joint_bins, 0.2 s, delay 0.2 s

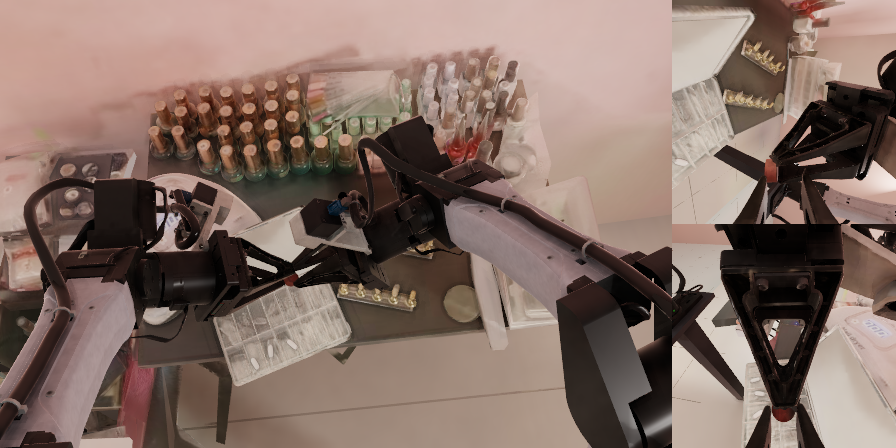R joints 20 112 76 -35 -63 -68, 324 51 141, -17 89 -42, 98 19 -1, 16. L joints -2 92 57 -33 59 -25, 319 77 152, 17 -85 -49, 9 -48 87, 23. Camera 42 36 823, 45 -4 -89, -9 -100 0

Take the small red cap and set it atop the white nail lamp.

128 128 128 128 128 128 28 127 128 128 128 127 127 60
